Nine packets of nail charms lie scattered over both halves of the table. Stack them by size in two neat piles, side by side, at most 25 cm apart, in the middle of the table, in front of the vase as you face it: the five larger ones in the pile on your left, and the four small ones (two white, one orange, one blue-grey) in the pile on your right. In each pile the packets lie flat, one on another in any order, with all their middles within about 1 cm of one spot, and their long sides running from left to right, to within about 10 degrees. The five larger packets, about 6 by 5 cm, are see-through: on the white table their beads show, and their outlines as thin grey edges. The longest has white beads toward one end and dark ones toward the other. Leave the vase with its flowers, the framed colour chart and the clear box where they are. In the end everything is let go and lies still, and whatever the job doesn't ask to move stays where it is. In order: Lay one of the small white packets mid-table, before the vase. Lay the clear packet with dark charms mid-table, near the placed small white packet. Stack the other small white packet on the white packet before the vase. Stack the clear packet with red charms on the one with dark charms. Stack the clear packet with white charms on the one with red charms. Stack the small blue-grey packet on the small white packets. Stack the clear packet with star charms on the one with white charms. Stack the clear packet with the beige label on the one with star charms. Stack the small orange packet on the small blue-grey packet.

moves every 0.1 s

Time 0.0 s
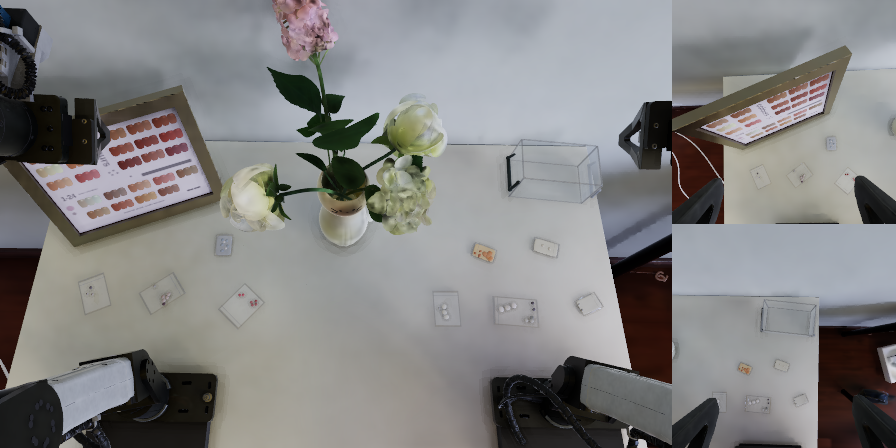C568 R593620324499587549600500500094 L418621329501588548600501496094

R498503502501494499464
R495506504502488498464
R494526505499475496481
R494542505498464495500
R497561503495456493500
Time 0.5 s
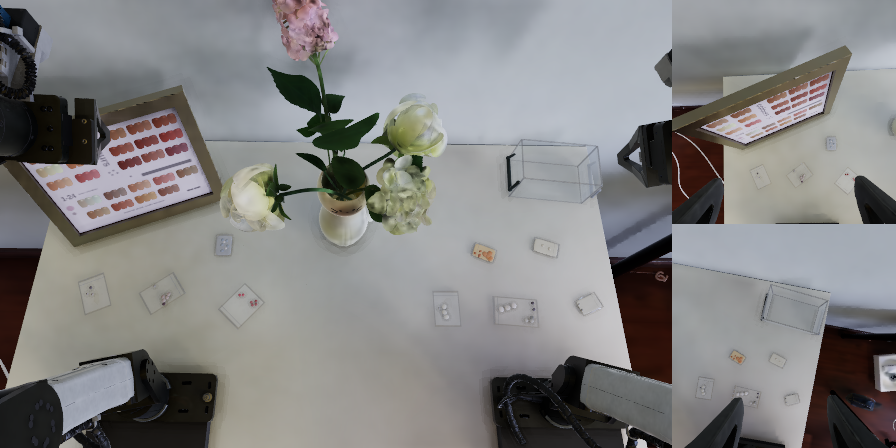C568 R592631324493591541598498521059 L418621329501588548600501496094

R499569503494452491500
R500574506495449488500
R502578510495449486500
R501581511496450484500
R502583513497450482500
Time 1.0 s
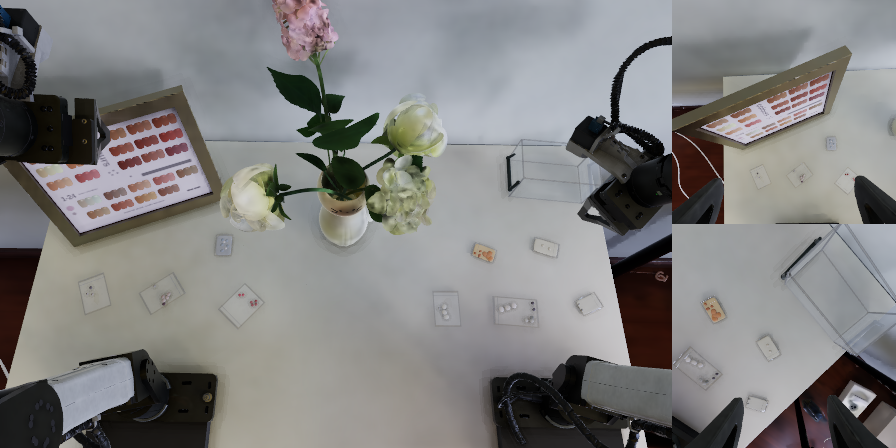C568 R593664322487597519570495571059 L418621329501588548600501496094

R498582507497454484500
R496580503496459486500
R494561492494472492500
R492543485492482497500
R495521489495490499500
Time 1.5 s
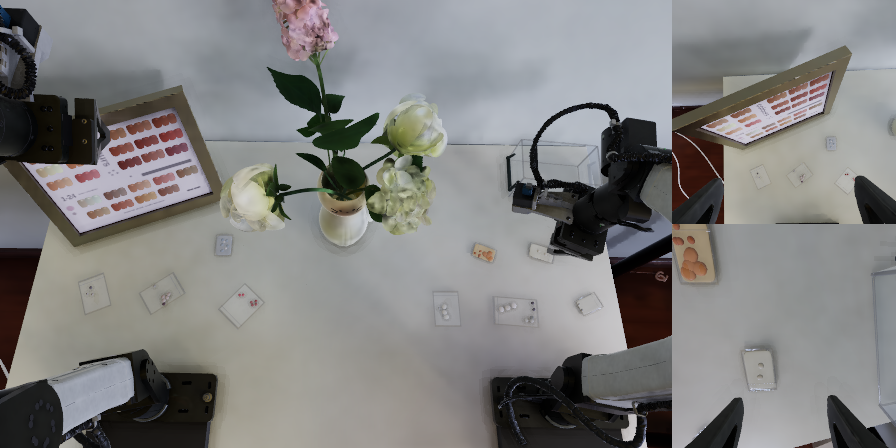C568 R590690319492600505537498593059 L418621329501588548600501496094

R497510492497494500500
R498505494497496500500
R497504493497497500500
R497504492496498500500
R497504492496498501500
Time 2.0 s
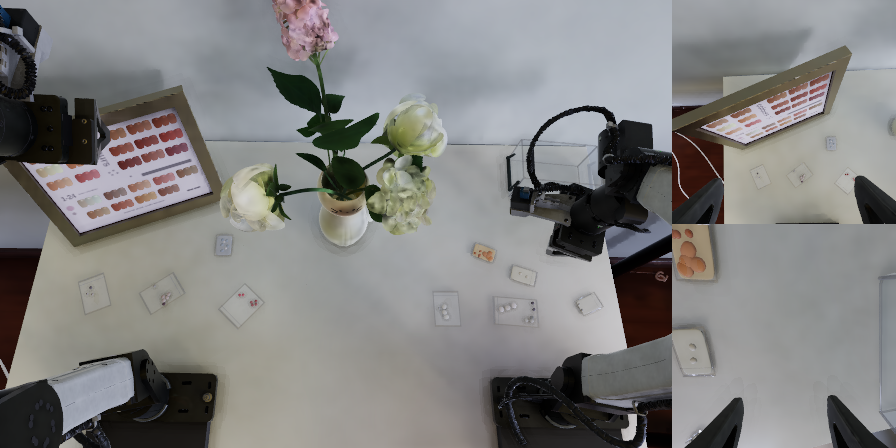C568 R590691319492600505534498594059 L418621329501588548600501496094

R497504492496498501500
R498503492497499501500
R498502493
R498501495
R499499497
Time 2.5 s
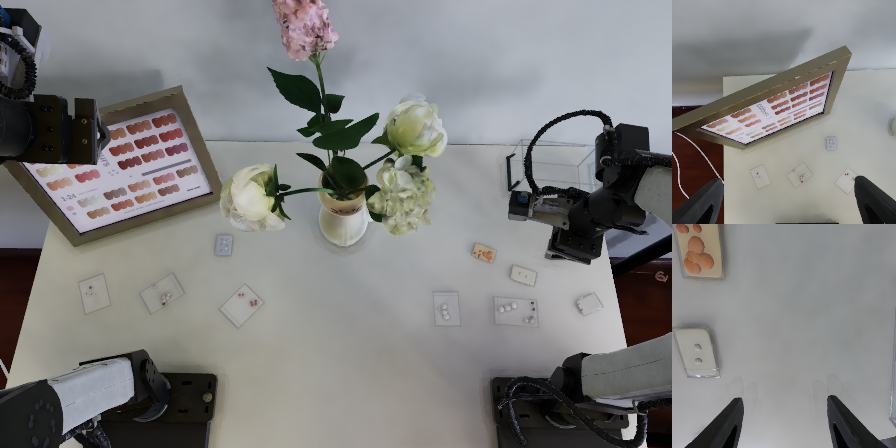C568 R590692318492600503533500594059 L418621329501588548600501496094

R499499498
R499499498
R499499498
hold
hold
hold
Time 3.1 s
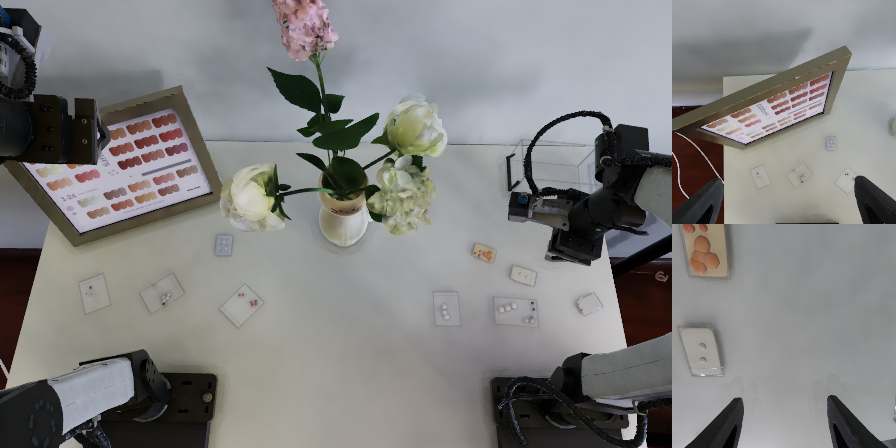C568 R590692317491600502533501594059 L418621329501588548600501496094

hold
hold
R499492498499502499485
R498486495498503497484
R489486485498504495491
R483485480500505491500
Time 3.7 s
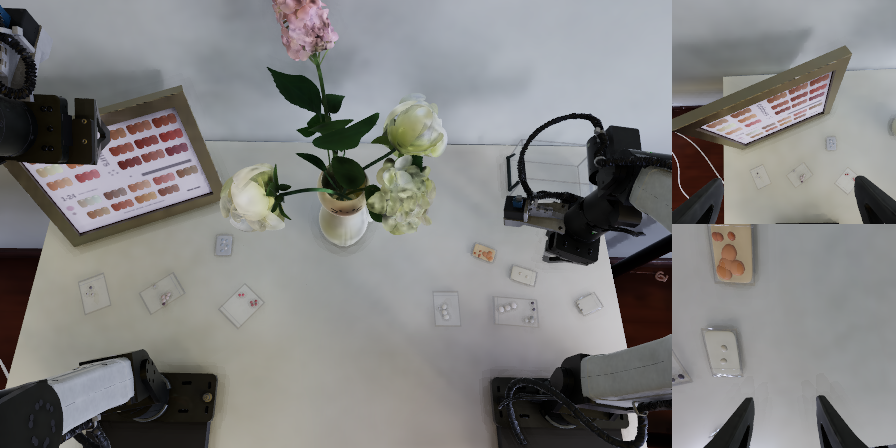C568 R587691314493600499532504595044 L418621329501588548600501496094

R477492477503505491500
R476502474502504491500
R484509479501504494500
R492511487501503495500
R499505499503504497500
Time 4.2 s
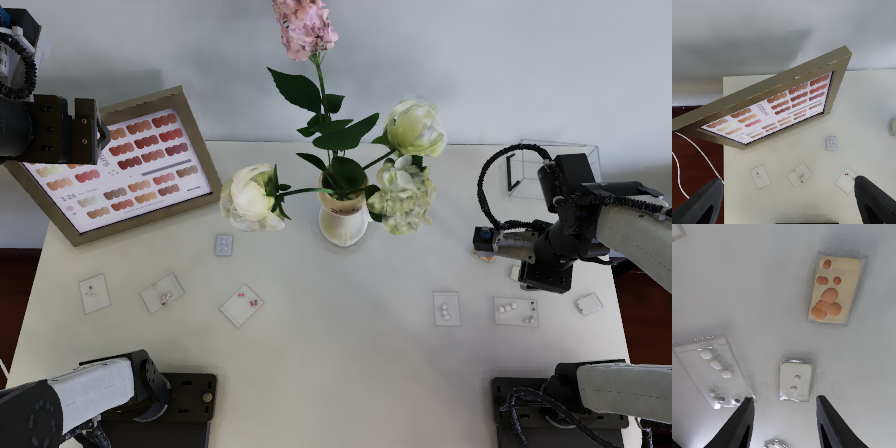C568 R577693302499600494530507595044 L418621329501588548600501496094

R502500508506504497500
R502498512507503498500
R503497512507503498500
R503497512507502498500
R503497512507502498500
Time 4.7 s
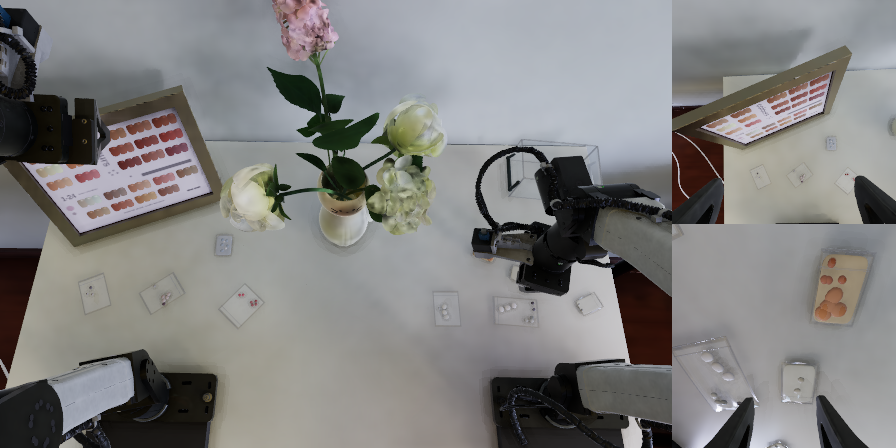C568 R577693303499600495532505595044 L418621329501588548600501496094

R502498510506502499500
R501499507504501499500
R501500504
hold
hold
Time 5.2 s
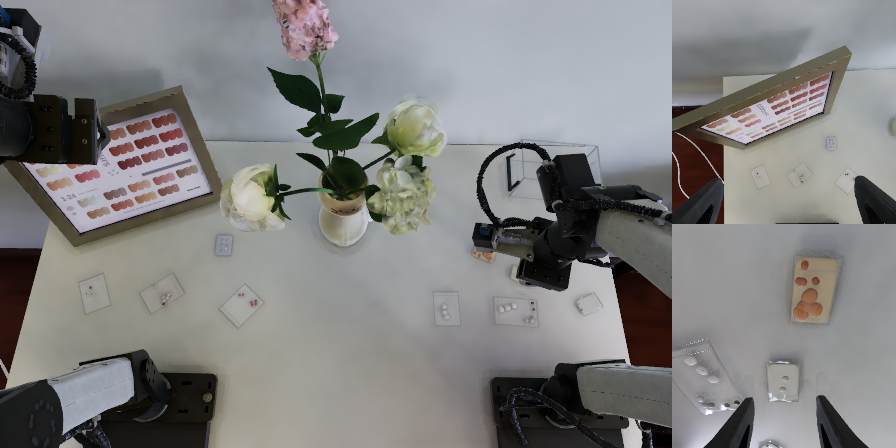C568 R578693305501600499533500594044 L418621329501588548600501496094

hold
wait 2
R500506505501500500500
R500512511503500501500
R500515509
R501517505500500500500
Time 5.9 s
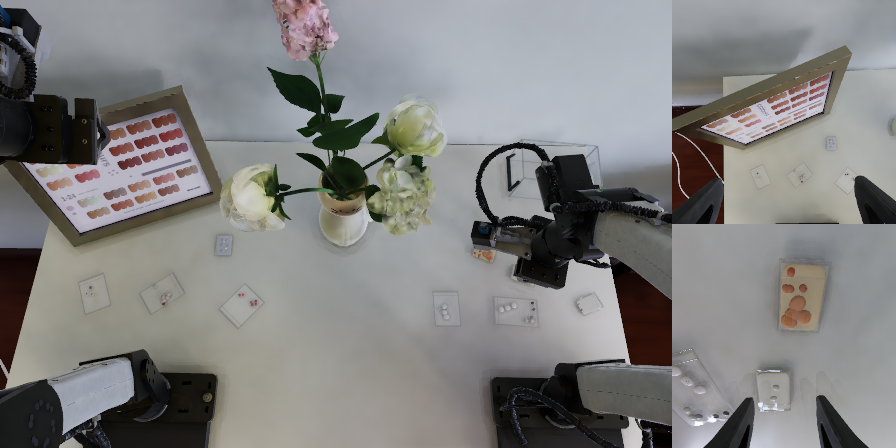C568 R577695307500600503533497594044 L418621329501588548600501496094

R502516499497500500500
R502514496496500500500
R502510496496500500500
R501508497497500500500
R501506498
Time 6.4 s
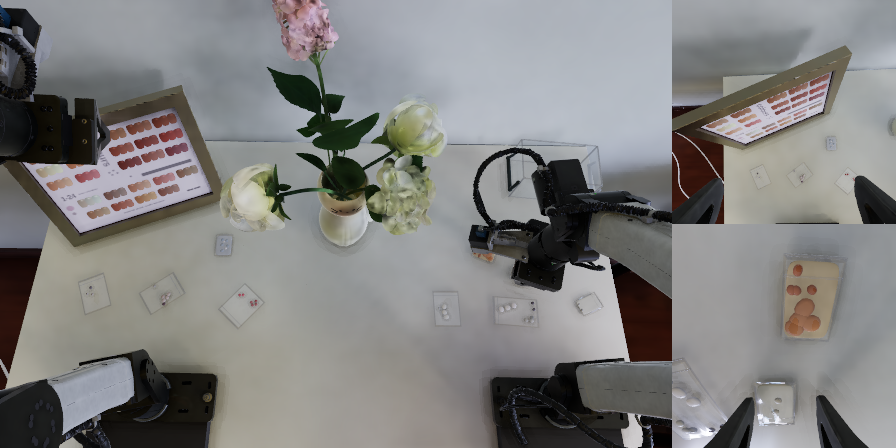C568 R578697307501600502533498594044 L418621329501588548600501496094

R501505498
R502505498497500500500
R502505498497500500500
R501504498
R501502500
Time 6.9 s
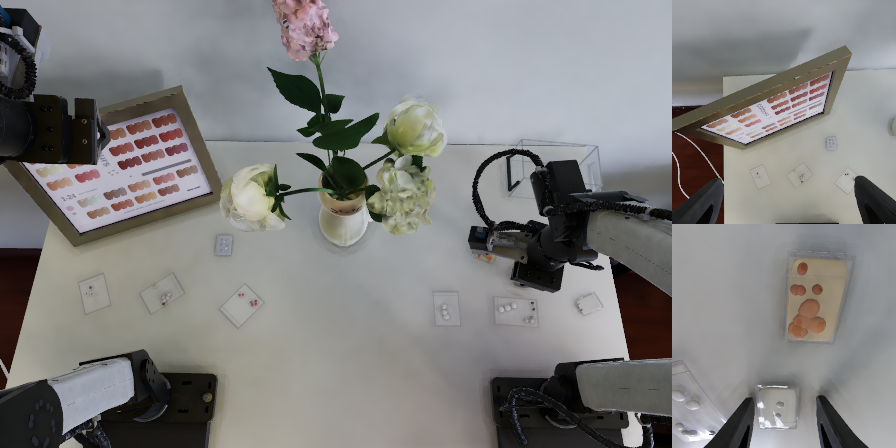C568 R578698306501600500533500594044 L418621329501588548600501496094

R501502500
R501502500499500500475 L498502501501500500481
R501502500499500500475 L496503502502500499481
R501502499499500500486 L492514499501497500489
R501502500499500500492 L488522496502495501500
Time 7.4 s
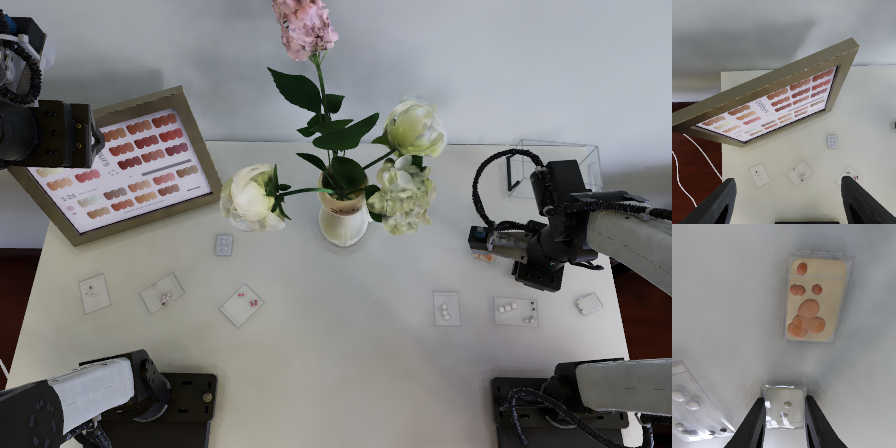C568 R578698306501600500533500594027 L417626328501590545600500497075

R501487498497500500492 L484532489501493501500
R501473496496501500492 L481534485501492501500
R496465497498503501490 L479535484501491502500
R490460499501504503490 L478537484501491502500
R475471481502506506490 L478539485500491503500
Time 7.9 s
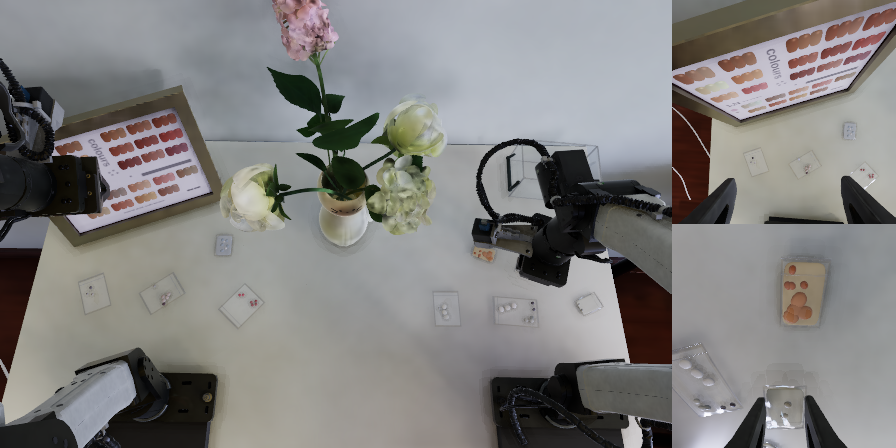C568 R577692306501600500535500594027 L411645319499593537600498509075

R461483462501508508490 L477540485500491503500
R445492450501507510490 L476541486500491503500
R440497445499507511490 L474541485500491504500
R432493455500505511490 L473541486500491504500
R428489465502504511490 L472541487501492505500
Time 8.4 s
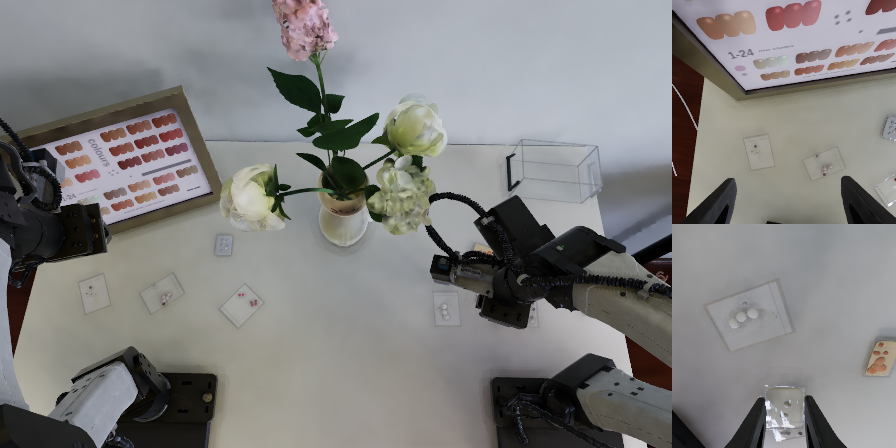C568 R555689291494600506530497595027 L404666310496596528597497523075

R422488472501500508490 L471543488501492505500
R418487479500496506490 L470545489501492506500
R414489494500492501490 L472546489500492505500
R413492504501489499490 L475550488498493503500
R421499513501489498490 L484542487496495501500
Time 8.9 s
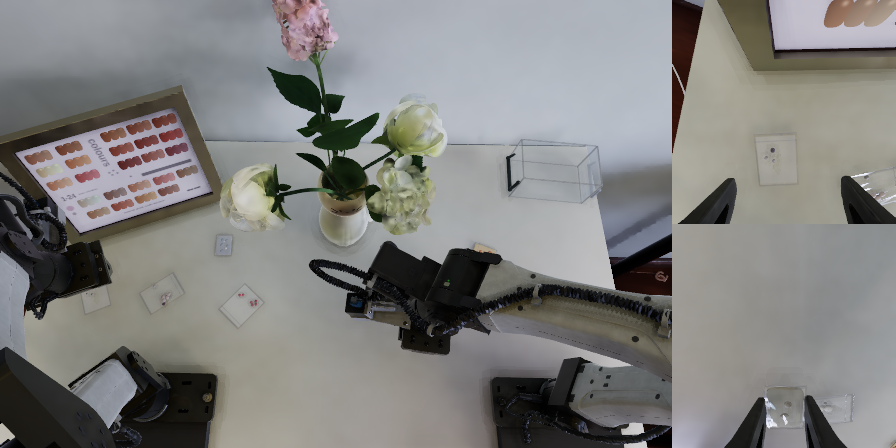C568 R525689282496600500513501599027 L397687302494597522594498535075

R430504519502489497490 L492533488496497500500
R458511514501492496490 L497516493498499501500
R480515507500494496490 L499507494498500500500
R496510500500496497490 L498502496
R497503500501497499490 L498501496
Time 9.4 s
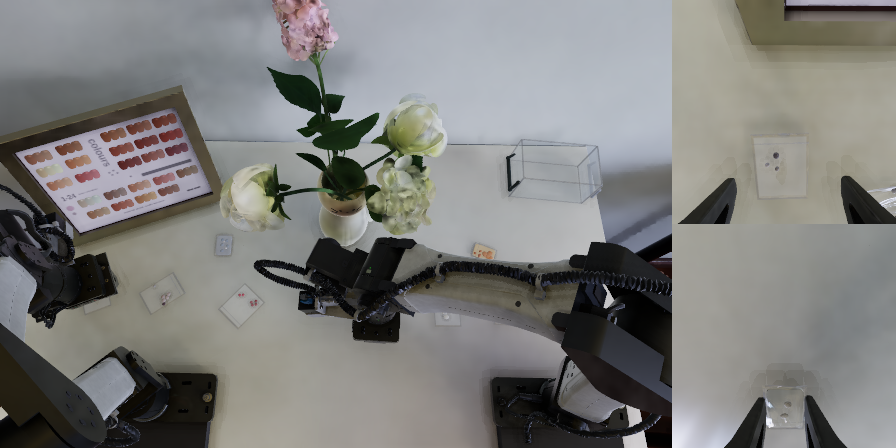C568 R513695286502600499508501600027 L397693300495598519593498536075

R495500501501497500490 L498501496
R495499501501497500490 L498501496
R495499501501497500490 L498501497
R495499501501497500490 L498501497
R495498501 L499501497
R495497502 L499500498
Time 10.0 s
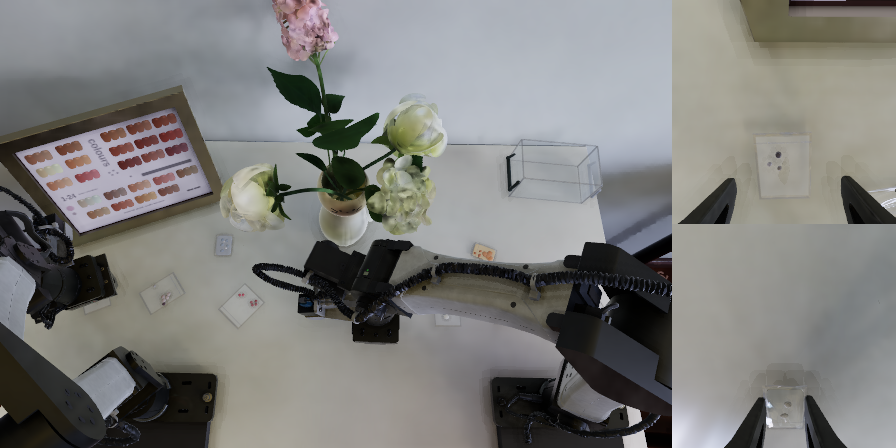C568 R512695286502600499506501600027 L396694299495598518593498536075

R495497502
R497498501
hold
hold
hold
R499504501500500501490 L496504504501500501500
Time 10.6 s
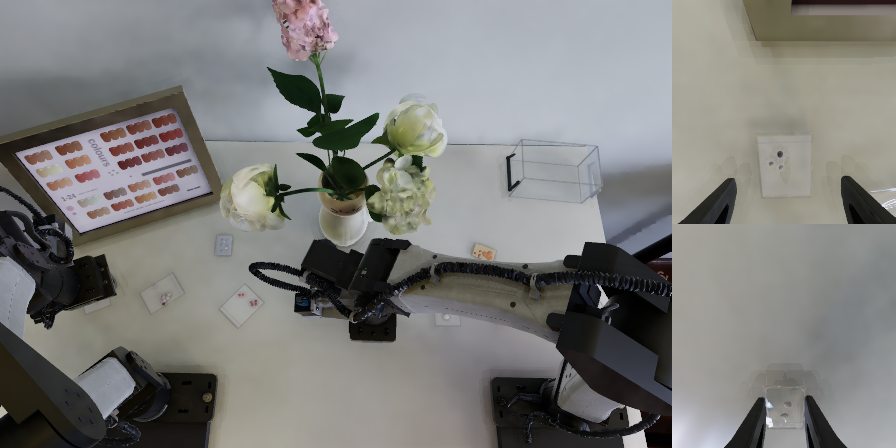C568 R511695286501600500505500600027 L396694299494598518593499536075

R497509502501500502490 L491509509503500503500
R498511501 L491511508503500502500
R500513501500500501490 L493512506502500502500
R504512499 L498510502501500501500
R508513497499500498490 L501509500500501500500
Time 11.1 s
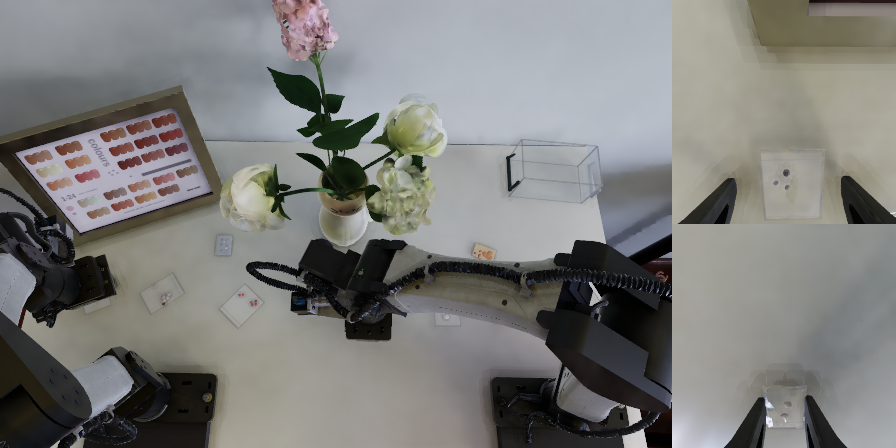C568 R509696287500600501504499600027 L394697300494598517593499537075

R509511496 L502506499
R509510496 L501504500
R508509497 L501504500
R508508497 L501504501
R508508497 L501504501
R508507497 L501504500
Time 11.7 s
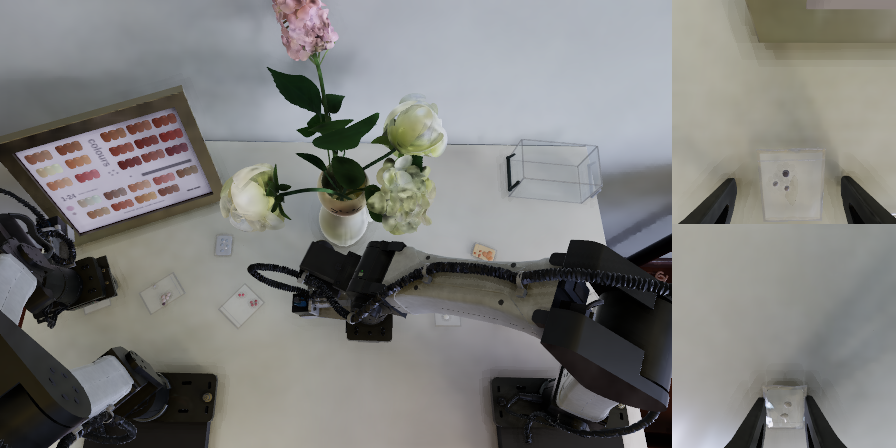C568 R510698287500600500504500600027 L395698300494598517593499536075

R507506497 L501504500
R504503499 L501504500
R502502499 L501504501
R503502499 L501504501
R502487499499501499540 L501504500500500500460
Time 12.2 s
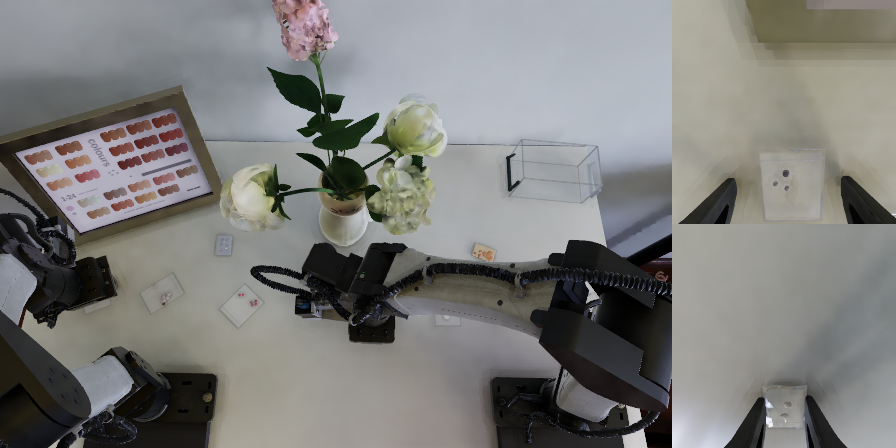C568 R511698286501600500504500600033 L394698300494598517593499536066

R502473499499501498540 L501504500500500500460
R503467499499503500530 L502504500500500500479
R504463499500505502506 L502504499500500499493
R517468495501511505500 L504490496498500498493
R529473491501517506500 L507476494496500496493
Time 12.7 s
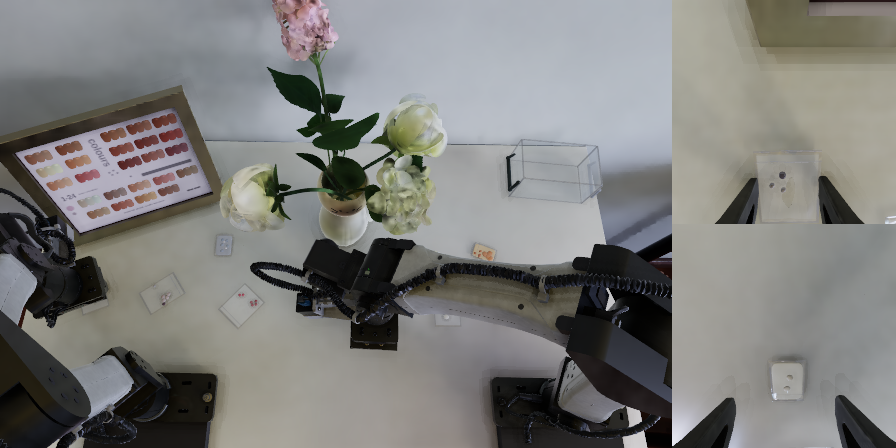C568 R513692285501600500507500600070 L395697300495598517593499536043

R547481488501522505500 L511467495497503497490
R555488488500524503500 L512460498498505498490
R558490493500525503500 L533469492498514498490
R558491496500525503500 L554481484495522496490
R560492499500524502500 L570486480496530496504
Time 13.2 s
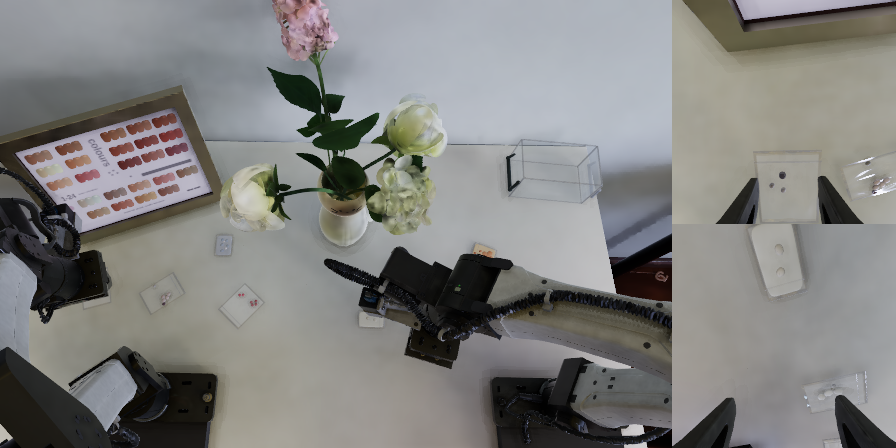C568 R536690281499600501532499595070 L403687300497598518598499522042

R561493499499523500500 L574490475496533497500
R560494501498522499500 L570490475498533498500
R559495501497520498500 L565490477500532498490
R556496503497517499500 L559491480502529498490
R553497503497514499500 L556493482503527498504
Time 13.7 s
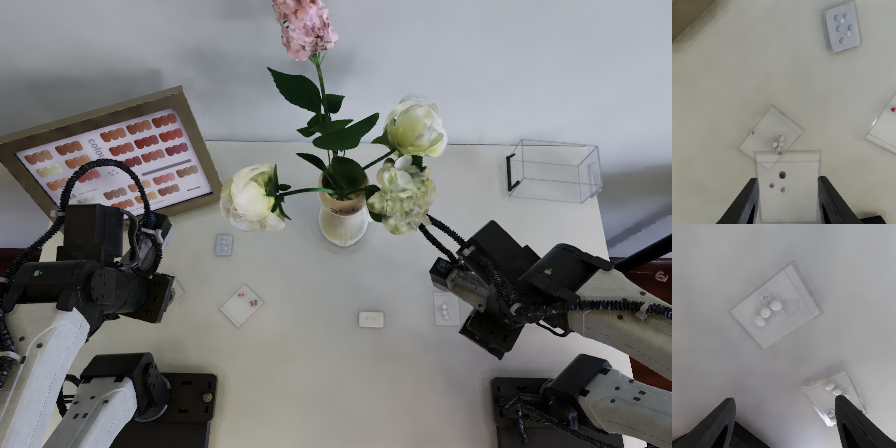C568 R558689285499600502560499580070 L431683295507597522595500469043

R549497504498512499500 L557491486505527497500
R546497504498510500500 L558489489507527496490
R545494508500510500500 L565486492508531494490
R544492512502510500500 L573482496510535492504
R545490515503510500500 L580483500510540491500
